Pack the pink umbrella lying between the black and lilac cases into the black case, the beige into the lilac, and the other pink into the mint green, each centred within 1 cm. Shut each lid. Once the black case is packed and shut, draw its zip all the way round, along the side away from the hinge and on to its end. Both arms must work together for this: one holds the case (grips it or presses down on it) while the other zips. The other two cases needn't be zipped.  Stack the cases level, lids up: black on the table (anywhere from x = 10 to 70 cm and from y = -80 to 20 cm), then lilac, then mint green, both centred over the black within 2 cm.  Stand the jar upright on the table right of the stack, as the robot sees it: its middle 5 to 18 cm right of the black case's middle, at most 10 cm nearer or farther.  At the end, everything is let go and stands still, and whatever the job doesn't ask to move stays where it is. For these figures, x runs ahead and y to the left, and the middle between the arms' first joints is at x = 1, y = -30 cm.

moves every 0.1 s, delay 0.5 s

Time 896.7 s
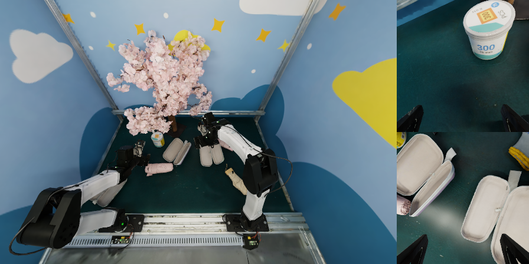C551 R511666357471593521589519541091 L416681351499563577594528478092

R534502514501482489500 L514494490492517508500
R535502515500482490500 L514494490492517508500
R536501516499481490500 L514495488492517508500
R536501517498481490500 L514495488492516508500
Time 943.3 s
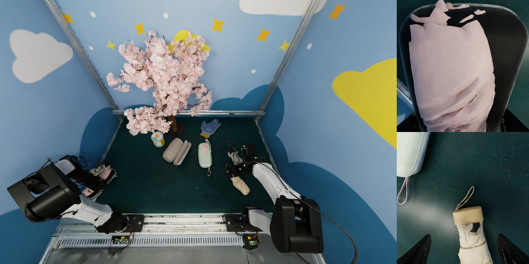C551 R555685324476593528592512537082 L361697308501600503590501457083

R502491485511489506500
R500491487510490506500
R497490490509490505500
R495491491508491505500
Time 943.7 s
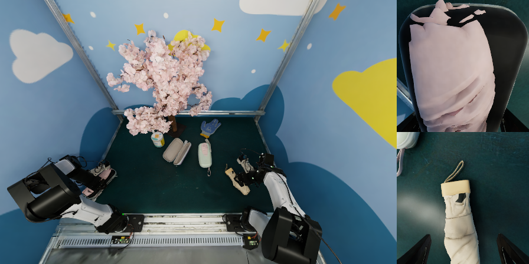C551 R564685316470590532589514544084 L361697308501600503590501457083

R495492492507492505500
R495492492507494506500
R496492493507494506500
R495492494507495505500
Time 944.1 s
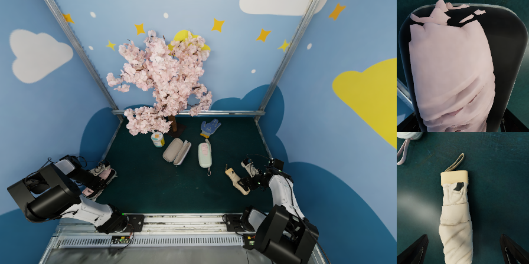C551 R569685312466587536586513549090 L361697308501600503590501457083

R493492496506495505500
R491491498506496504500
R490491499505497504500
R490491500505498504500
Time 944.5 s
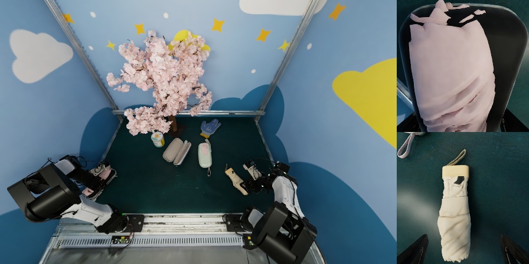C551 R571685309464585537584512553090 L361697308501600503590501457083

R490491500504498504500
R491491500504498504500
R492492500504499504500
R495494500503499503500
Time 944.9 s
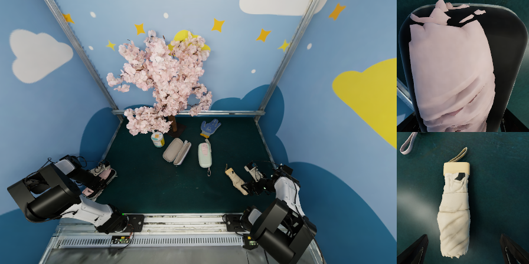C551 R572685308462584538582512555090 L361697308501600503590501457083

R497497500
hold
hold
hold
